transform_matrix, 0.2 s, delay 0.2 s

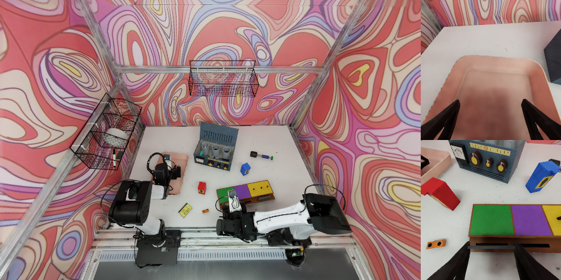R 137 -37 72, 77 15 -61, 18 -98 0, 63. L 363 299 50, 86 3 -52, 1 -100 -5, 91. Camera -121 64 886, 64 -1 -77, -1 -100 0
right matrix: 0.604 0.185 0.775 0.137 0.111 -0.983 0.148 -0.037 0.789 -0.003 -0.615 0.072; gripper: 0.063
left matrix: 0.518 0.009 0.855 0.363 -0.035 -0.999 0.032 0.299 0.855 -0.046 -0.517 0.050; gripper: 0.091

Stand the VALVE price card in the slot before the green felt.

right matrix: 0.579 0.171 0.797 0.138 0.103 -0.985 0.137 -0.038 0.809 0.003 -0.588 0.066; gripper: 0.048
left matrix: 0.518 0.009 0.856 0.363 -0.035 -0.999 0.032 0.299 0.855 -0.046 -0.517 0.050
